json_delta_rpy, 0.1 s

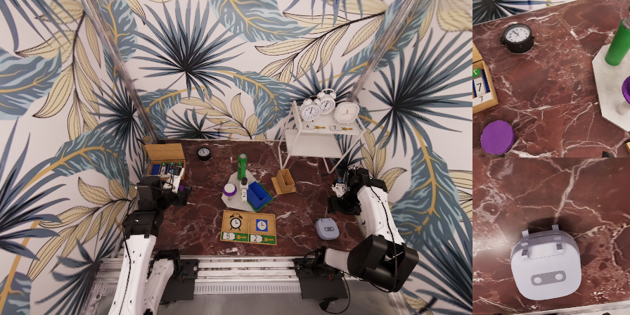R 191 -394 146, 1 -6 -100, -11 -99 6, 61. L 259 263 250, 77 -28 -57, -35 -94 -1, 60. Camera -94 68 887, 62 -3 -79, -1 -100 3

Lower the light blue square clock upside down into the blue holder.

{"right": {"position": {"x": 0.3, "y": -0.4, "z": -4.2}, "rotation": {"roll": -0.1, "pitch": 0.0, "yaw": 0.2}, "grip": 0.68}, "left": {"grip": 0.67}}
